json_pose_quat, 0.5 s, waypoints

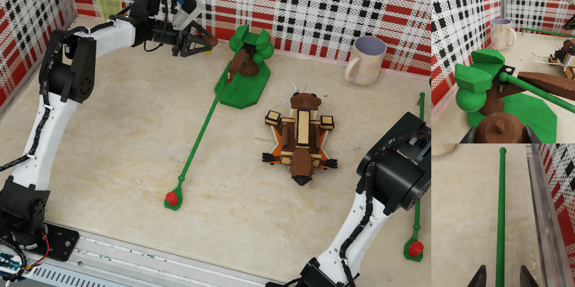R 440 -503 70, 80 0 -61, -1 -100 0, 31. L 589 78 137, 29 -92 -27, -95 -31 1, 45. Camera -397 -216 952, 62 17 -77, 27 -96 0
{"right": {"position": [0.440, -0.503, 0.070], "rotation": [0.000, -0.896, 0.004, -0.444], "gripper": 0.031}, "left": {"position": [0.589, 0.078, 0.137], "rotation": [0.360, 0.646, -0.466, 0.486], "gripper": 0.045}}

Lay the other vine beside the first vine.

{"right": {"position": [0.462, -0.499, 0.051], "rotation": [0.000, -0.897, 0.001, -0.443], "gripper": 0.032}, "left": {"position": [0.589, 0.078, 0.136], "rotation": [0.359, 0.642, -0.469, 0.489], "gripper": 0.000}}
